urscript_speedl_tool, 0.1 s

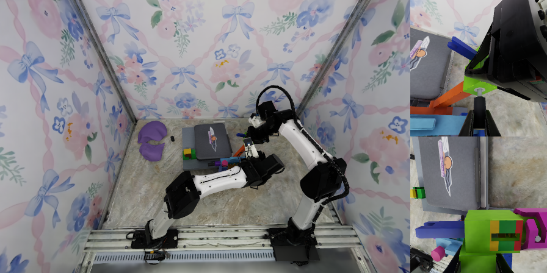R 213 678 507, -38 90 22, 93 37 8, 30. L 214 672 441, 9 41 91, 94 -34 7, 13. Camera 900, 0 78 62, 100 0 0

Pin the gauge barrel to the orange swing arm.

speedl(in_tool([0.000, 0.000, 0.000, 0.00, 0.00, 0.00]), a=5) # right
rq_move(208) # right
speedl(in_tool([-0.030, -0.013, -0.080, -0.04, -0.20, 0.23]), a=5) # left
rq_move(255) # left
